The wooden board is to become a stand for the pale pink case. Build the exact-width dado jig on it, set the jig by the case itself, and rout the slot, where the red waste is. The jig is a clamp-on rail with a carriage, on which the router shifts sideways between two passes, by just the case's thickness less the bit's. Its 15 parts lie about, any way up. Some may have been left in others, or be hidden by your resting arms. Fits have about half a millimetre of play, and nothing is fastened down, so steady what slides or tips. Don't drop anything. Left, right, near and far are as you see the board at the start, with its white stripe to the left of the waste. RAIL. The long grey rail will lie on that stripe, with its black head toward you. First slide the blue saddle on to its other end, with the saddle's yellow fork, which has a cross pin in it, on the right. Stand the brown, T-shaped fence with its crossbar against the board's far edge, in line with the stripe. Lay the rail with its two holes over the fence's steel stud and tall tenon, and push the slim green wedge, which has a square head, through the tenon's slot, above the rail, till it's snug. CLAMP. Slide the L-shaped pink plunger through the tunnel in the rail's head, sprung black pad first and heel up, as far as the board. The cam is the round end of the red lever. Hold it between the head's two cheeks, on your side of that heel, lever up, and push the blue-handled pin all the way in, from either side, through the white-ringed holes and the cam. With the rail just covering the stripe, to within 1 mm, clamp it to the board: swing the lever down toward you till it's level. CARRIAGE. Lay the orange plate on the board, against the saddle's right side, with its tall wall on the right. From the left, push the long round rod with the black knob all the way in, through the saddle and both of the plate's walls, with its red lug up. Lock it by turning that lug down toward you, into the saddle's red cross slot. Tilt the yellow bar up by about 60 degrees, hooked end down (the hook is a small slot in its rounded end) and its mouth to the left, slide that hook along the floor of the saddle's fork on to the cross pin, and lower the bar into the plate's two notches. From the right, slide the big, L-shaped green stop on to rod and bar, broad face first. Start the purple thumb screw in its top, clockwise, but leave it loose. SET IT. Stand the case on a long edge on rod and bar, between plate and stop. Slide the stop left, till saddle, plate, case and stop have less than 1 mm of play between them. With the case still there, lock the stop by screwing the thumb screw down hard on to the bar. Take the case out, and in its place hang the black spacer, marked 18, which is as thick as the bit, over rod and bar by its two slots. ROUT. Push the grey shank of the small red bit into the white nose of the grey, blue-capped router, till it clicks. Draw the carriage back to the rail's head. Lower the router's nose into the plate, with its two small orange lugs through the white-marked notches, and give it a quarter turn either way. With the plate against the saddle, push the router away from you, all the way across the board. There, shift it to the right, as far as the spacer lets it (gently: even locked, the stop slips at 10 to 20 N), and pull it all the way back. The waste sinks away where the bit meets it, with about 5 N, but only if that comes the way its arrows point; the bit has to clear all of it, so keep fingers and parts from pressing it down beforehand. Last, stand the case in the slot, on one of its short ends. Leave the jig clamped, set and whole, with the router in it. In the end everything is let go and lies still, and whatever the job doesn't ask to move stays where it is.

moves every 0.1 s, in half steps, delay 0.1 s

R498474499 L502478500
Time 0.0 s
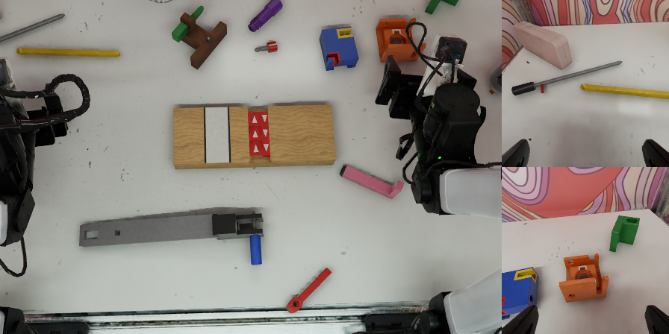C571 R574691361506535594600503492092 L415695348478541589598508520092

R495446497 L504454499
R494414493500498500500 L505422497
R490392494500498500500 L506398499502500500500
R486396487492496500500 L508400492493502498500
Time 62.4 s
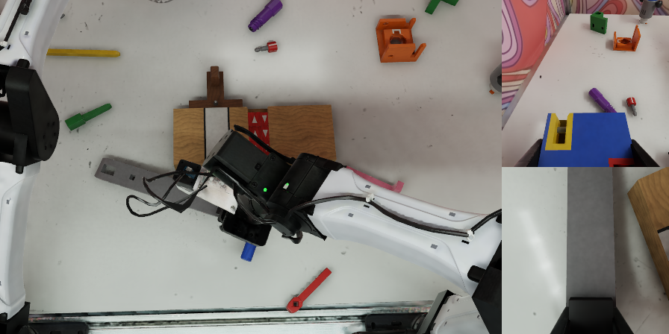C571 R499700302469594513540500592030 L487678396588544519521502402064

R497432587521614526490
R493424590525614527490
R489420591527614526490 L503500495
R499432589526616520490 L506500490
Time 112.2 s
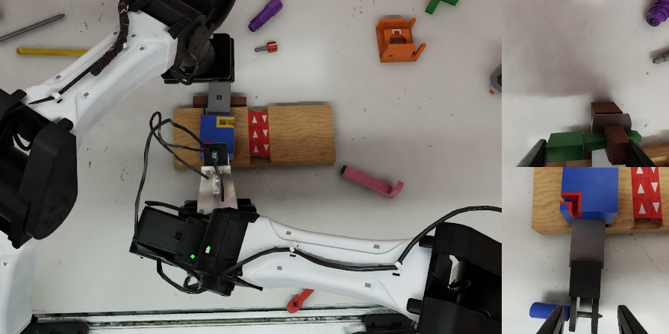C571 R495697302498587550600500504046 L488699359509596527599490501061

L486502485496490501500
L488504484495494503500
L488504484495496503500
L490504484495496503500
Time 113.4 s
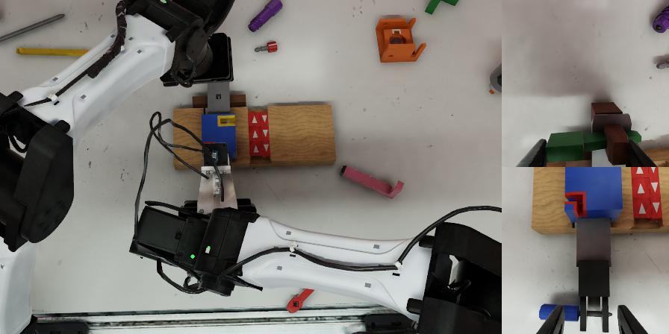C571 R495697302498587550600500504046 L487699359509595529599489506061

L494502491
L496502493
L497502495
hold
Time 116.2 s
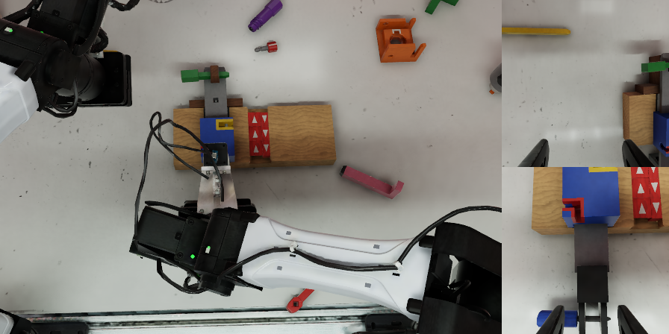C571 R495697302498587550600500504046 L451677340507593535600492501058

R503462528482502494500 L384448438509518510494
R499456548459500492500 L384450438507520513494
R500464560439498488500 L387452435507520513494
R506500565418492493500 L430472451502520510494
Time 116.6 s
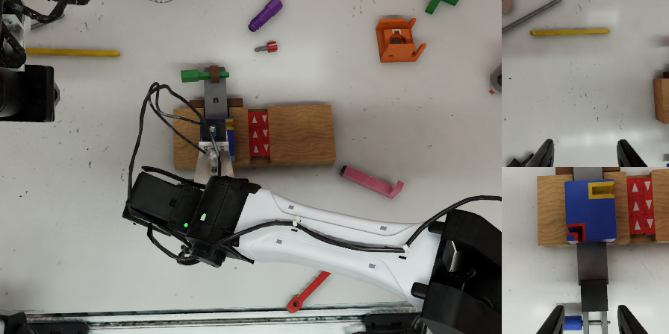C571 R494692306499589545600500501046 L433668333505591541600496498051

R512528559403488497500 L472492468498518507494
R513534519422486501500 L502508485494516501494
R505522480447484501500 L508512492494510499494
R502504450469484501500 L507510494496506499495
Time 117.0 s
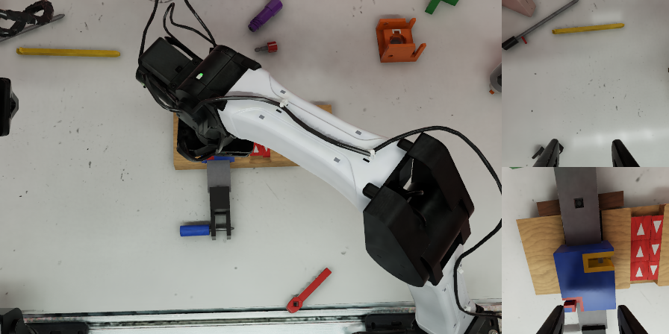C571 R495694326501600510600499496046 L423663328502590544600501493041

R487492456483486504500 L507510496496504499500
R487490474489490505500 L505508497
R492490483493494504500 L504506499
R493490489497496503500 L502504500
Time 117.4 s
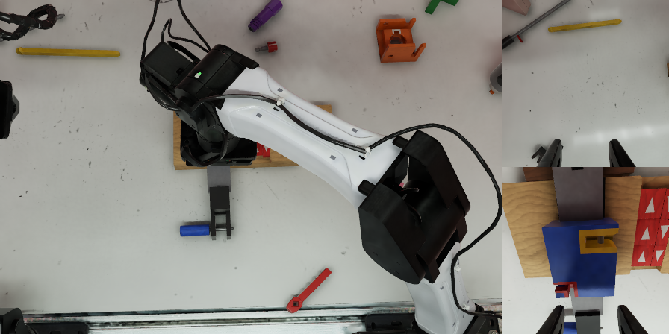C571 R495695320501600500600499502046 L424664327504590543600501490038

R495494495
R495494497
R496496501
R499496502
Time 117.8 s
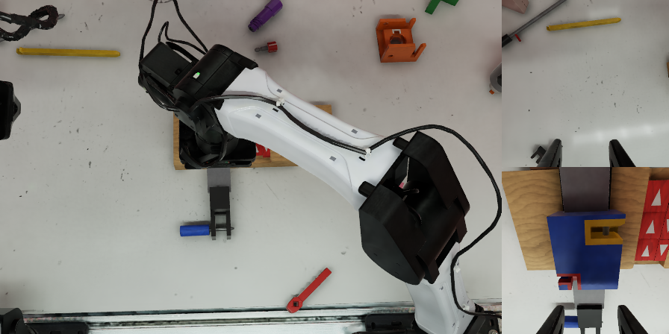C571 R495694319500600498600500503046 L424664327504591542600500490038

hold
hold
L522516488503518495500
L545532474505536488500
L571548460510556483500
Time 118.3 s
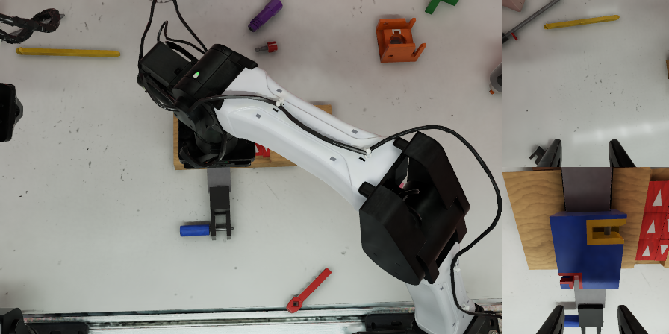C571 R494694319500600498600500503046 L425667326506592540599499487038

L585540459521568476500
L601542459530582470500
L613548456535590465500
L622552453540598461500
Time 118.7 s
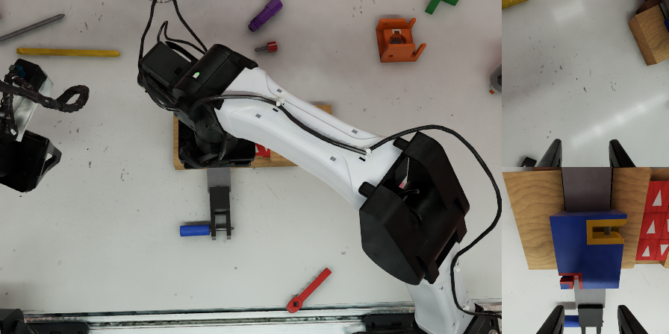C571 R494694319500600498600500503046 L437680315529589535589488457038

L626550453545600458500
L624542459551594455500
L619534463555590454500
L608524471555580454500
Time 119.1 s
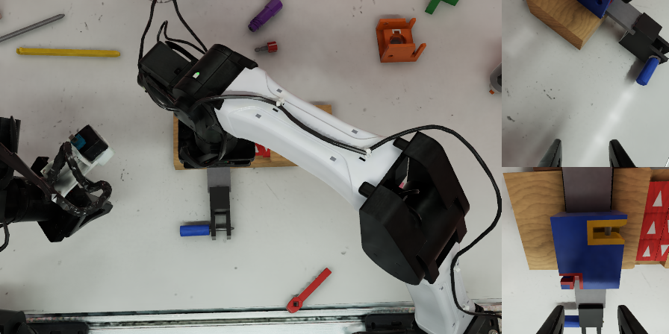C571 R494694319500600499600500503046 L455694303559578522557479421038

L600520478553572454500
L583508486547558458500
L568498493542546461500
L558490500539536466500
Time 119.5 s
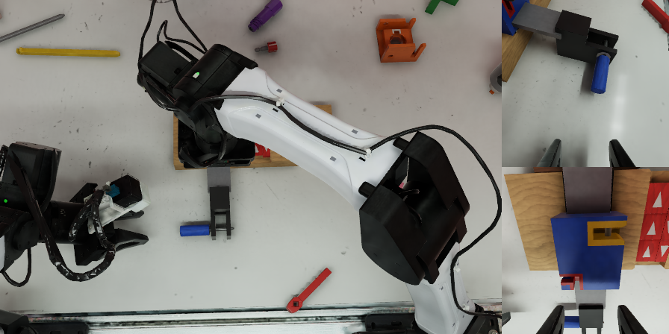C571 R494694319500600499600500503046 L468703295577563508524484404038

L551492500536532469500
L538488503527524475500
L525480508522514480500
L515474513517508486500
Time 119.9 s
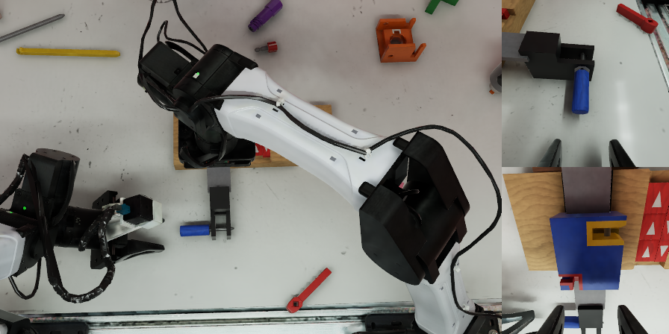C571 R494694319500600499600500503046 L474706293584554503509492401037

L511478510514506488500
L507482504508504492500
L507484504508504492500
L507486502506502492500
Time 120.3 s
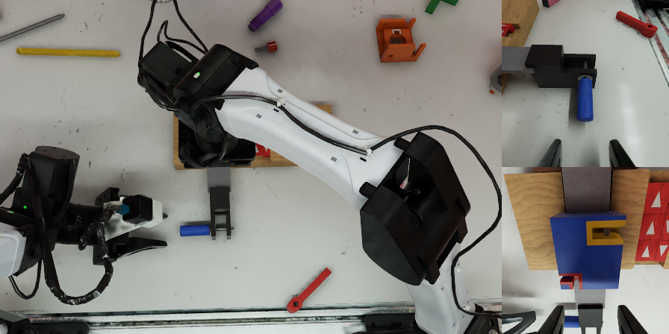C571 R494694319500600499600500503046 L475704294585552504507496400037

L505490503505502495500
L502494500
hold
hold
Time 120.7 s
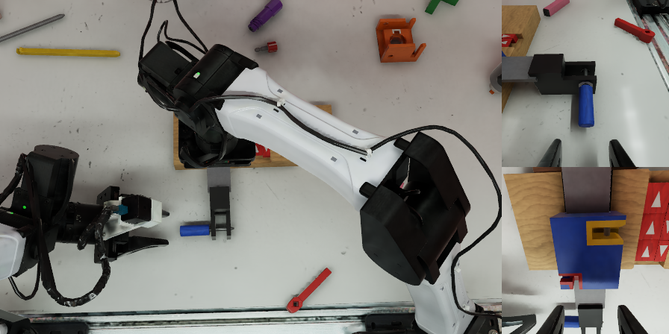C571 R494694319500600499600500503046 L476703295587549504506498400037

hold
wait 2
R498510490500498500500
R497522480500496500500
R496518483
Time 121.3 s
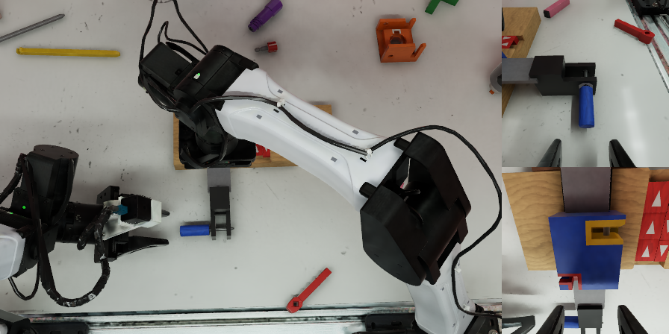C571 R495694319500600499600500503046 L476702295587549504506499400037

R493520487
R489520497
R493522498
R491520498
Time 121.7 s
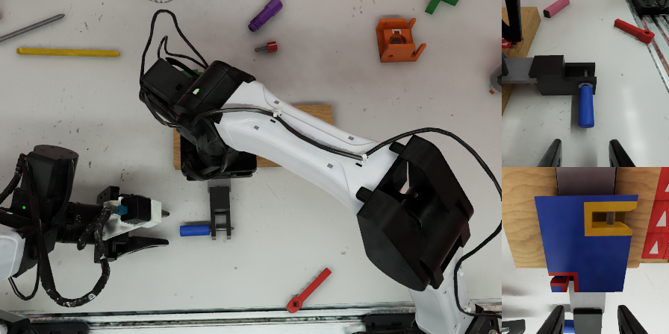C571 R495698316501600498600499505046 L476702295587549504506499400037

R490518500
R492518502
R494520501
R494522499
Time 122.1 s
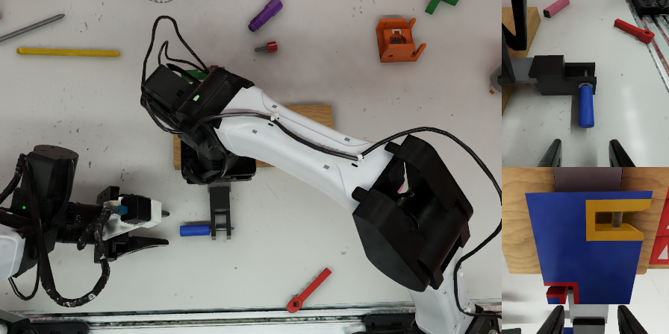C571 R495701316500600499600500505046 L476702295587549504506499400037

R492516502
R494512501
R494510499
R496510499
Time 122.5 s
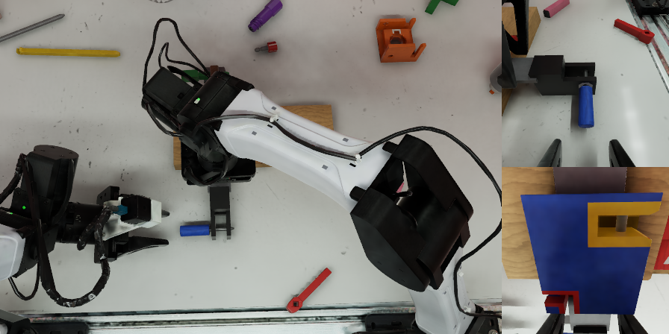C571 R495702316500600500600500505046 L476702295587549504506499400037

R498510499
R498510499
R498508499
R500508498
R500508498
R500508498
R500508500
R500508500
R500508500
R500506500
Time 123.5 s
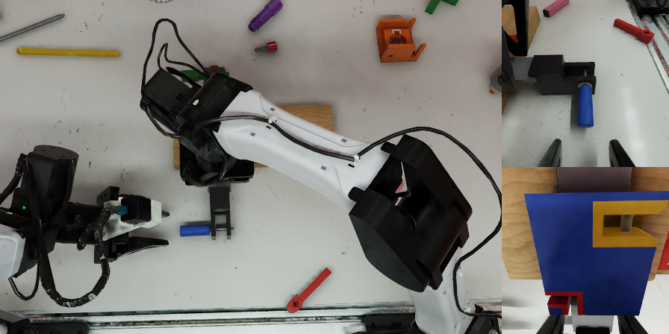C571 R494703316499600500600501505046 L476702295587549504506498400037

hold
hold
hold
hold
R500498500500498502460
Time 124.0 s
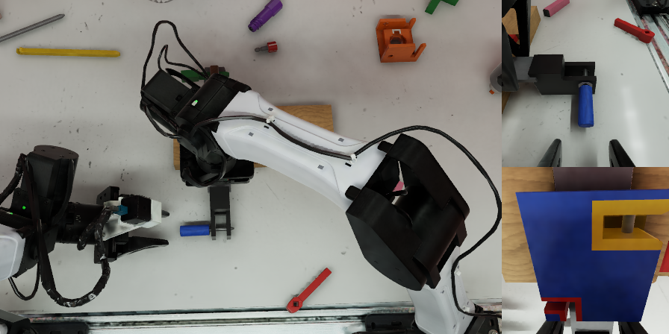C571 R494703316500600499600500505046 L476703295587549504506498400037

R500498500500498502460
R498498500500498502466
R498498500500498502466
R498498500500498502466
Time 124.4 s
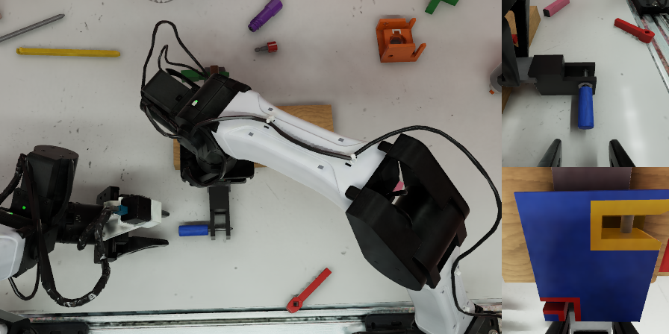C571 R494703316500600499600500505035 L476703295587549504506498400037

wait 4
L510508500
L520514499
L529518501
L529516509
L525508519506494499500
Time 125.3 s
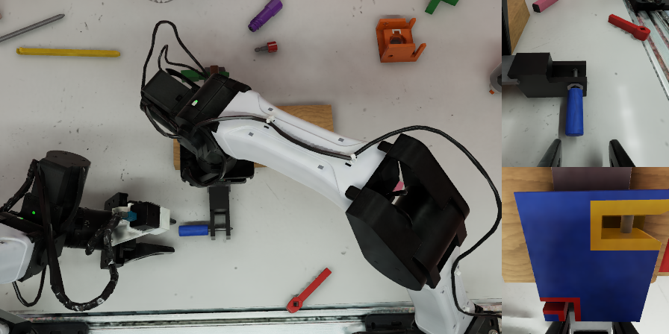C571 R494703316500600499600500505035 L478705292586550501503496400037

L522504521506494499500
L521502519506494499500
L519502518504496499500
L518504516503496497500
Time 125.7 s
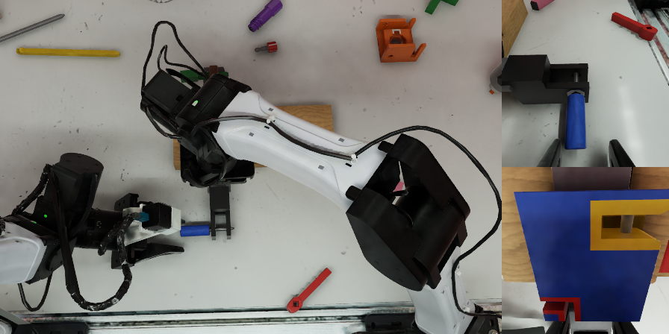C571 R494703316500600499600500506035 L482707293586551502504497400037

L518504516503496497500
L516500515505496497500
L512496516505496497500
L506494515505496497500
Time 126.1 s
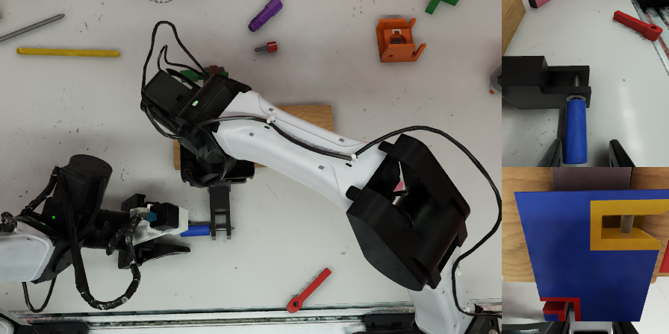C571 R494703316500600499600500506035 L484709293586551502504497400037

L503496512
L502498510
L502498508
L502498508
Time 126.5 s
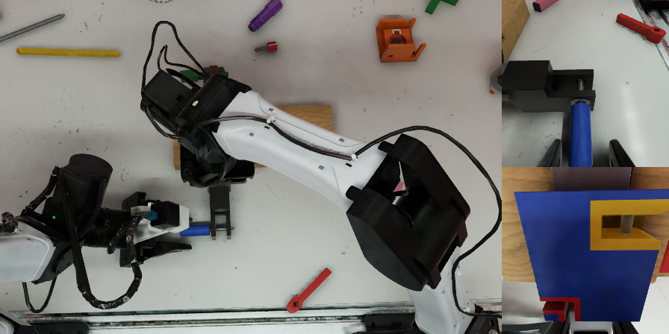C571 R494703316500600499600500506035 L484708294586550504505498400037

L501498504
hold
hold
hold
